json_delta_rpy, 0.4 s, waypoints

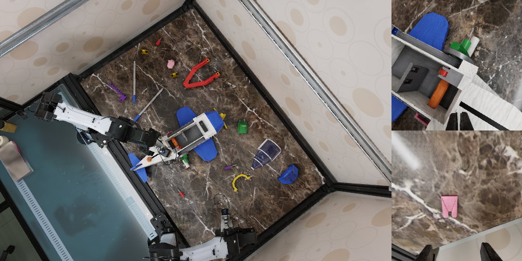R 211 -458 83, -7 -20 -98, 86 -51 4, 45. L 215 17 152, 35 -47 -81, -90 -40 -15, 3. Camera 262 -157 1346, 9 12 -99, 81 -59 0

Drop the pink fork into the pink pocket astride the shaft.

{"right": {"position": {"x": -7.8, "y": -7.7, "z": -25.0}, "rotation": {"roll": -0.8, "pitch": 2.7, "yaw": 0.1}, "grip": 0.50}, "left": {"rotation": {"roll": 0.1, "pitch": 0.0, "yaw": 0.1}, "grip": 0.03}}
